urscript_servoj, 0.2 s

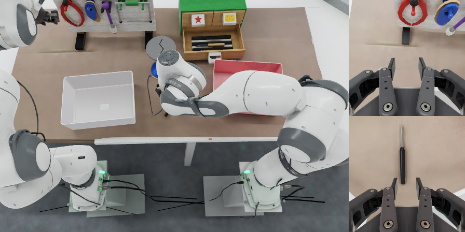R joints 27 -3 27 -131 3 128 83, 289 10 91, 1 0 -100, -49 -87 0, 36. L joints 3 -27 1 -128 -2 131 4, 527 482 343, 49 4 -87, 8 -100 0, 44. Camera -192 -12 1110, 38 1 -92, 0 -100 -1
servoj([0.4707, -0.0563, 0.4666, -2.2825, 0.0447, 2.2288, 1.4518]) # right
rq_move(150) # right
servoj([0.0529, -0.4792, 0.0223, -2.2405, -0.0273, 2.2871, 0.0622]) # left
rq_move(127) # left

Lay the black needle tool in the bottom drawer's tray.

servoj([0.4647, -0.0439, 0.4687, -2.2799, 0.0414, 2.2334, 1.4506]) # right
rq_move(128) # left
